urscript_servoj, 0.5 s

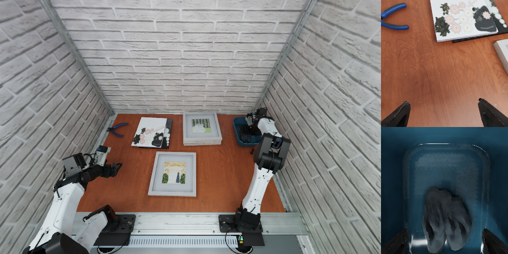R joints -19 133 111 -47 -7 -18, 513 -460 51, 37 1 -93, 1 -100 0, 91. L joints 29 54 31 -30 28 31, 256 351 123, 69 -15 -71, -21 -98 0, 83. Camera -45 -57 802, 63 -1 -78, 0 -100 1
servoj([-0.3379, 2.3214, 1.9396, -0.8206, -0.1265, -0.3226]) # right
rq_move(8) # right
servoj([0.5009, 0.9411, 0.5430, -0.5162, 0.4809, 0.5465]) # left
rq_move(29) # left

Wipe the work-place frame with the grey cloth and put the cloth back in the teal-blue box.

servoj([-0.3448, 2.3323, 1.8849, -0.7438, -0.1216, -0.3225]) # right
servoj([0.5009, 0.9411, 0.5421, -0.5162, 0.4809, 0.5465]) # left
rq_move(32) # left
